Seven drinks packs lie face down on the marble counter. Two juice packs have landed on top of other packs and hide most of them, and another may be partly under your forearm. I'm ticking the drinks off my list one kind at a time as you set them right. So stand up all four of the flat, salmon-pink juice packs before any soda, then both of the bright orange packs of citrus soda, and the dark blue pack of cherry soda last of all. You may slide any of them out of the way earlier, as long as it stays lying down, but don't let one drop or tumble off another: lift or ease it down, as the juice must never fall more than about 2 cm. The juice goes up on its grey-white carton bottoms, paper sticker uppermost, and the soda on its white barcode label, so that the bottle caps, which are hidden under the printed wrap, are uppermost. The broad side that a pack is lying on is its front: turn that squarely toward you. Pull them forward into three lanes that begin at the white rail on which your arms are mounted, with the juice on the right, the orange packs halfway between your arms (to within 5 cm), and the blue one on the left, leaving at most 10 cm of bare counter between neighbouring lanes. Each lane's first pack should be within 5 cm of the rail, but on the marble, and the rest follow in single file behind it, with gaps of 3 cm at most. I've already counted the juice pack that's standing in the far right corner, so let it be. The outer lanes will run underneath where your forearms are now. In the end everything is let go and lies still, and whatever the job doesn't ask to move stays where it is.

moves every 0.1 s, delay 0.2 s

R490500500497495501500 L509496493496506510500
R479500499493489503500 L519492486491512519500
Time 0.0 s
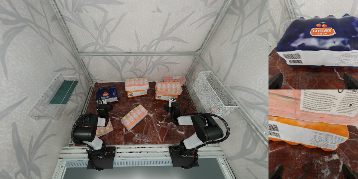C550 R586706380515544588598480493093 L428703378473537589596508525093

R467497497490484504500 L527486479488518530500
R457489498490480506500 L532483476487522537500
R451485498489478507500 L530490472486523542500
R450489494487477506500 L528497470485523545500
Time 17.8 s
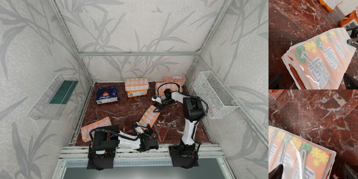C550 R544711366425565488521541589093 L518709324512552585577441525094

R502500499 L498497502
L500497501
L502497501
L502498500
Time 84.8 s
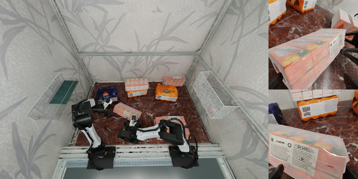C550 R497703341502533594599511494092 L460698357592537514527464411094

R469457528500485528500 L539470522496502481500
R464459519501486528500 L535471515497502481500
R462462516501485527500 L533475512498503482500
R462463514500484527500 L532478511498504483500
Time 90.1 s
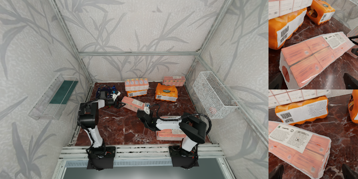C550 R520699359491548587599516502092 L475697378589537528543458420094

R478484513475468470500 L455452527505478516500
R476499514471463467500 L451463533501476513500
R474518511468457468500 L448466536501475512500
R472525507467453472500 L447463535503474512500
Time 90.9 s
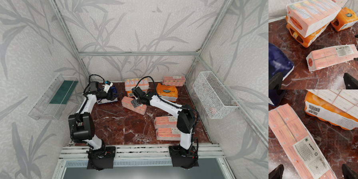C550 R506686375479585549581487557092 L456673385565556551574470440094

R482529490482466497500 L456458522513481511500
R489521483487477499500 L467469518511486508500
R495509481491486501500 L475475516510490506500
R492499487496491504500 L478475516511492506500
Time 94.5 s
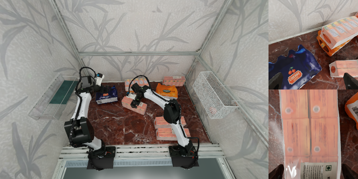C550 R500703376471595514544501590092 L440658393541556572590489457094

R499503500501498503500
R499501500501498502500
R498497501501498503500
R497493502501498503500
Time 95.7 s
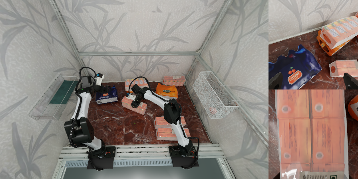C550 R499706376469594514544501590069 L440658393541556572590489457094

R498494499
R498494499
R498495500
R498495500
R498495500
R498495500
R498495500
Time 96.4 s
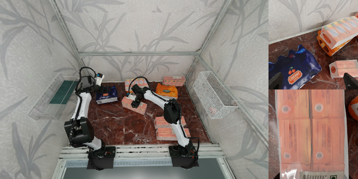C550 R499706376469594514542501591069 L440658393541556572590489457094

R498495500
R498495500
R498495500
R489471508506500508490
R480447515512499514490
R480439515512499514490
R481432515512500513490
R503432515513495513490
R523438513513490512490
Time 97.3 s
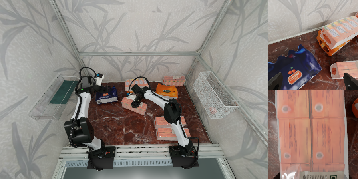C550 R499705374468594510541504591069 L440658393541556572590489457094

R544448507512485510490
R560456503511484507490
R564463500512483506490
R560469495512481506490
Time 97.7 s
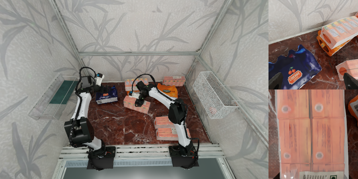C550 R509696373463593506533507594069 L440658393541556572590489457094

R554475489512479507490
R552479486511479508490
R551483482511480508490
R552487479511481508490
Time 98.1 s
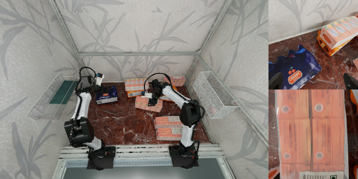C550 R535693371464593504522504598069 L440658393541556572590489457094

R554491478511484507490
R556495477511486506490
R552500475508489506490
R547505472505490505490
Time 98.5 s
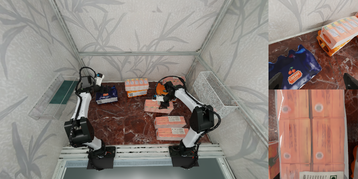C550 R556692363461592505509499600069 L440658393541556572590489457094

R526512479502492505490
R507518486500493506490
R495522492498494505490
R493523495498495504490
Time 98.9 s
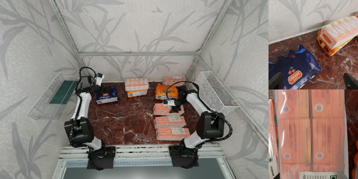C550 R575695356462592507506495600069 L440658393541556572590489457094

R498526494495497501490
R503531491492499498490
R502527491491499498490
R502523492491500498490
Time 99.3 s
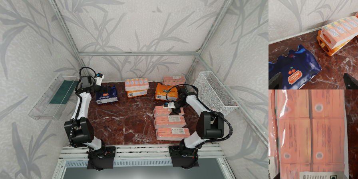C550 R575700354462592505501495600069 L440658393541556572590489457094

R501517493493500499490
R500513494494500500490
R499512493494500500490
R498512492493500500490
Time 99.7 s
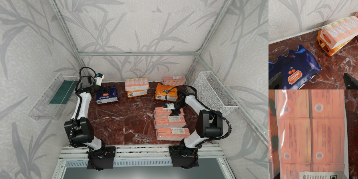C550 R576703354464593503501497600069 L440658393541556572590489457094

R499511492493500500490
R499509493495500500490
R499505494496500500490
R499503494496500500490
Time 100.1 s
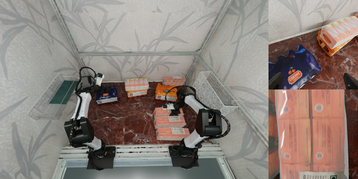C550 R576705354464593502501498600069 L440658393541556572590489457094

R499503494497500500490
R500502497498500500490
R500500500500500500490
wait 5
R500496500500500500514
R500492500500500500513
R500476501500501500512
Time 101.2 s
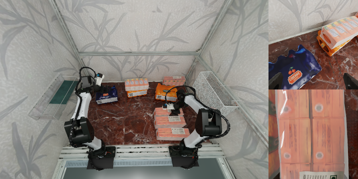C550 R576705354464593502501499600069 L440658393541556572590489457094

R502466498 L501501500
R497462508500508501500 L508504504497500498500
R490466514501515504500 L514507508494501497500
R479473527499524510500 L524512514489501494500
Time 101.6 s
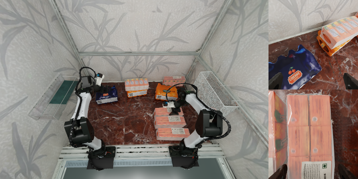C550 R574697356460592504501497600081 L440658393541556572590489457094

R471477539497530513500 L533517517486502492500
R465482556496533517500 L539521518483501490500
R462489569494535519500 L540524518481500490500
R462499577493534521508 L541524518481499489500
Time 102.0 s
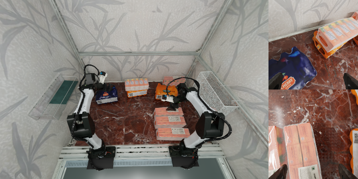C550 R566685362450586512521498598081 L447661399546559566588480456094

R462501581493534523508 L542524517481499489500
R463497584495533525508 L542525516481498489500
R463492588496532527500 L543525516482498489500
R462489590497531528500 L543525515482498488500
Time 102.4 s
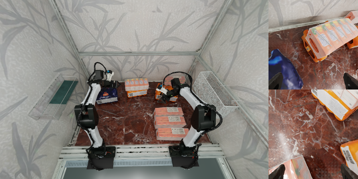C550 R552684380438575521547515587089 L460668408554563556584464460094

R462488590498530528500 L544525515482498487500
R464490582499527525500 L539522512484499487500
R467490576501526522500 L535518509486500488500
R480490556503520515500 L523511501490501491500
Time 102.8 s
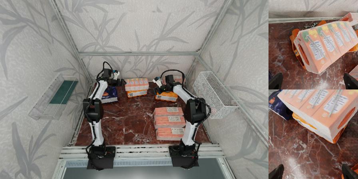C550 R539683402427560533562537569092 L473675415559565547580450468094

R492490541505515508500 L514504497493501494500
R503491530507511503500 L508500494495501496500
R506493527508509500500 L507499495497501498500
R507497525508508499500 L506501495497501498500
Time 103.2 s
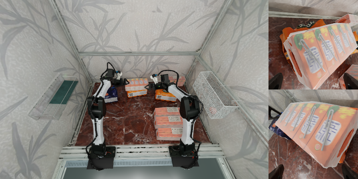C550 R531682412423551539564551558092 L479679418564564542577442473094

R507498524508507498500 L506503495497502499500
R507499522508507498500 L505503495498502499500
R506500517506506497500 L505503496
R505499511505504498500 L503502498
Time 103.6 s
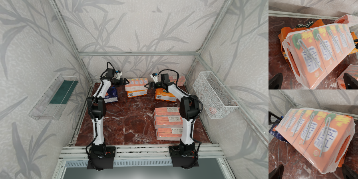C550 R531681415424549543565550557092 L479679417565564542576440474094

R503499506503502499500 L501503499
R501499503 L499503499
L499503499
L499503499
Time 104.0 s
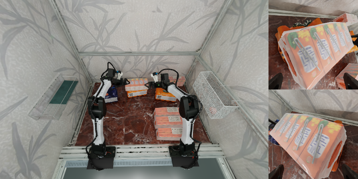C550 R532681418427548548568546557092 L480678417566564541575440473094

L499503499
L499503500
L499502500
hold
hold
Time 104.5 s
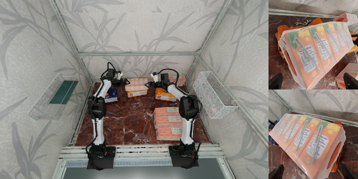C550 R532681418427548549568546557092 L480679417566564540575440473094

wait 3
R493504498 L506504500
R487507497 L511507500
R485508498 L515507501
R484508498 L515504502
R485506497500499500500 L512499504
R489504497501499500500 L508498504501498499500
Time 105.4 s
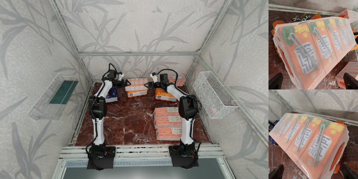C550 R529682418426548548567547557092 L483682415566564538574439473094

R491503496501498500500 L507496504502498499500
R491502496 L508495503502499498500
R488502494501497501500 L511495502502501498500
R487502494501497501500 L511493501502501498500
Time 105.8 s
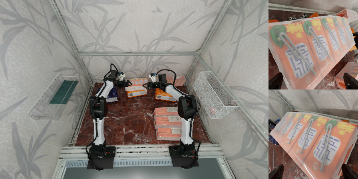C550 R527683417426548547567547558092 L486682415567564538574439473094

R487502494501497501500 L511493501502501498500
R488501494501497501500 L511493501502501498500
R488501494501497501500 L511493501502501498500
R487502494501497501500 L511493501502501498500
R488502494501497501500 L511493501502501498500
R489502494501497501500 L511493501502502498500
R489502493500496501500 L510493500503502498500
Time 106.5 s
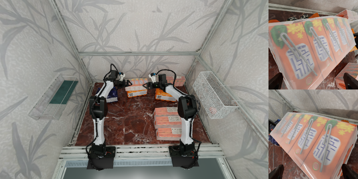C550 R527683417426548547567547558092 L486682415567564538574438474094

R489502493500496501500 L510493500503502498500
R489502493500496501500 L510493500503502499500
R489502493500496501500 L510494500503503499500
R482497488500493502500 L517487497504505497500
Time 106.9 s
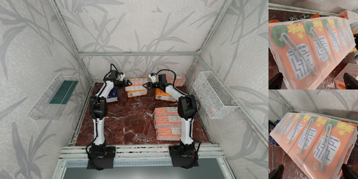C550 R527683418426547548567547558092 L486682416566564539574438475094

R476492482501490504500 L525479495506508494500
R475490481501490504500 L526477492506508494500
R474487480502489505500 L528475490505509493500
R476487475502488505500 L529475484505508493500
R477486469502486505500 L531474477506507493500
R477486469501486505500 L531474477506507493500
R478486466500486505500 L531474473504507492500
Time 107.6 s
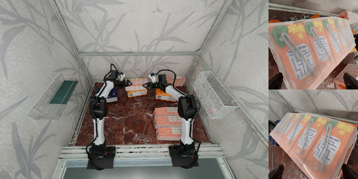C550 R527683418426546548567546558092 L486682416566564540575438475094

R479485463498485505500 L532473472502508492500
R479485461497485505500 L532473469502508491500
R479485463496485505500 L531473472501509492500
R479485462496485506500 L531473473502509491500
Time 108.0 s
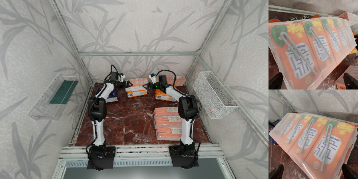C550 R527683417425545549566544561093 L486683413564563544576440475094

R480486461496484506500 L531473473502509492500
R480485459496484506500 L531473470502509492500
R480486459495484506500 L531473470502508492500
R480486460495484507500 L530473472502509492500
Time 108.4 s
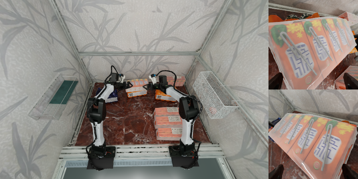C550 R527683415425545549566543562093 L487683411564563545576440476094

R479485462495484507500 L529473476502509492500
R479485463495484507500 L529473479502510492500
R478485465495484507500 L528473480502510491500
R478485465495484507500 L528473480503510491500
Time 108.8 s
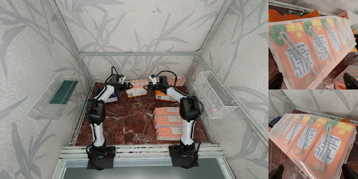C550 R528683413425546548566542562093 L487683408563563545577440478094

R478485465494484507500 L528473480503510492500
R478485465494484507500 L528472481503510492500
R478485465494484507500 L528472481502511492500
R478485465494484507500 L528473481502511492500
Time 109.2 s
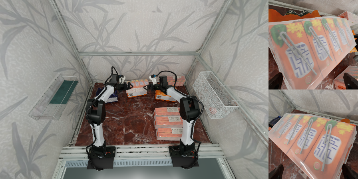C550 R528683413425546548566542562093 L487683408563563546577440478094

R479485462494484507500 L529473478502511492500
R479485459494485508500 L529473475502511492500
R480485456494485508500 L530473472502511492500
R480485455494485508500 L530473470502511492500
R479485459494485507500 L529473473503510492500
R478485463494485507500 L528473477503510492500
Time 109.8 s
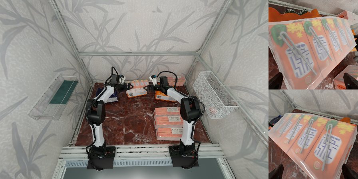C550 R528683411425546548566542563093 L488682407563563545577440478094

R477485465494485507500 L527473480503510492500
R477485466495485508500 L527473482503510492500
R477485466495485508500 L527473482503511492500
R477485466495485508500 L527473482503511492500
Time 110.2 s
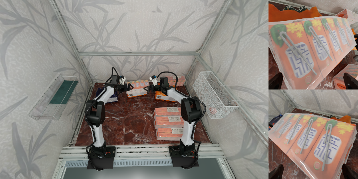C550 R529683410425546548566542562093 L488682405563563545577440478094

R477485466495485507500 L527473482503511492500
R477485466495485507500 L527473482503511492500
R487491474494490505500 L516480487502506495500
R497497481494494503500 L505486493502502498500
R508499488494499501500 L494490496501499501500
R519501494494503499500 L484494498500495503500
R528495494494503498500 L475489495500493504500
R537490494494503498500 L467485491499491505500
R537482490495504496500 L471485481498478506500
R535472488498506495500 L478486474497465508500
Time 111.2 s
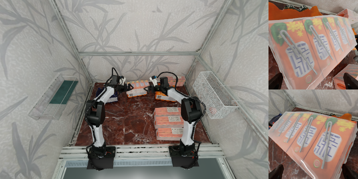C550 R530685409425548546566544561093 L488683404562564545577440479094

R529462483501507493500 L487490473499454505500
R529459482503508492500 L497489481503449501500
R531466480502509490500 L499493496508445492500
R532475479499511489500 L496495510513442486500
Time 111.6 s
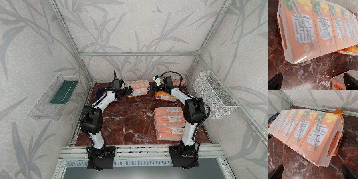C550 R537680407428551548569544557093 L490682393547570554583444500094

R534483478497512489500 L498495520519443479500
R535486478497512489500 L502491526524446474500
R535486477498512489500 L504492528528449470500
R536485477499512489500 L503496526530452468500
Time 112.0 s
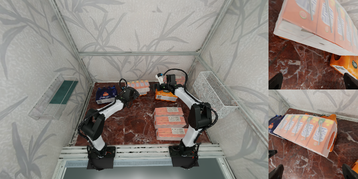C550 R541670402435554553575537554093 L500686388528561574570434528094

R536485478499512490500 L499495522532455466500
R536485478499512490500 L497490520535457464500
R534487479499511491500 L491488520534460465500
R532489480499511491500 L486488521531463466500
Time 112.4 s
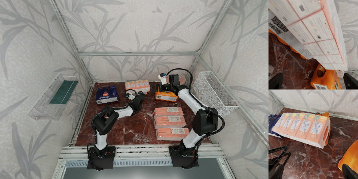C550 R546665397443558558582532548093 L512691392512536593539412529094

R527494484499509493500 L480479519524471474500
R523498489499507494500 L477471515517478481500
R520501492498506495500 L475471510511484489500
R518501494498505496500 L478479509506487493500
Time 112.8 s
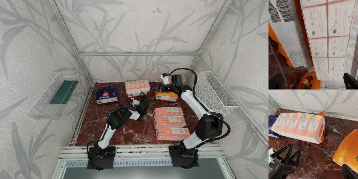C550 R550661393449559562585528544093 L515695396495512599510401512094

R518500494499505496500 L480486508503490497500
R517499494499505496500 L482490507502491499500
R514498495499504497500 L485492506501493499500
R511497497500503498500 L488494505501495500500
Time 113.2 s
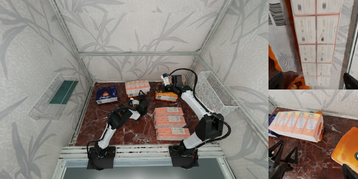C550 R552662392451561562587526542093 L513691396489506599502400506094

R506498499 L491496504500496500500
L494497503
L499497501
hold
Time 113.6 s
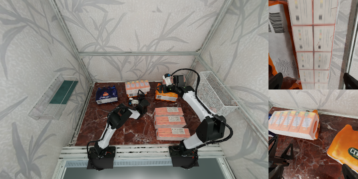C550 R555662391455562564589525539093 L510689397483505598501400505094

hold
hold
hold
L501498500
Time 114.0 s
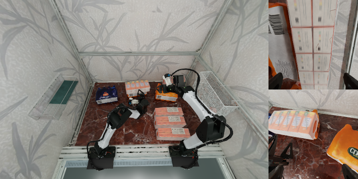C550 R555662391455563564589524539093 L510689398482505598501400505094

L501497500
L501497500
L501498500
hold
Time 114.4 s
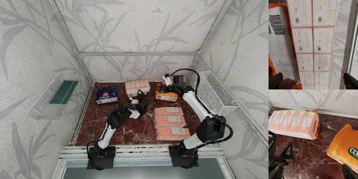C550 R555662391455563564589524539093 L510689398482505598501400505094

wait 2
L500500506
L499500512
L497501516
L496505518
